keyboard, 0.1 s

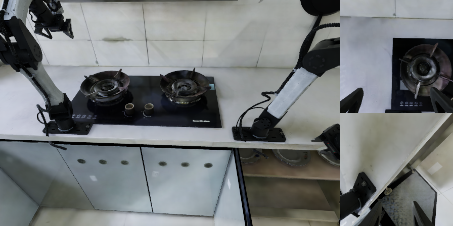R 511 573 459, -13 84 53, 50 51 -69, 43. L -485 323 888, 4 88 47, 100 -2 -5, 94. Camera 997, -2 66 75, 100 3 0

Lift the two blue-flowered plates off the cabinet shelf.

R> a5 f26 s3 i3 e3 j1 x3
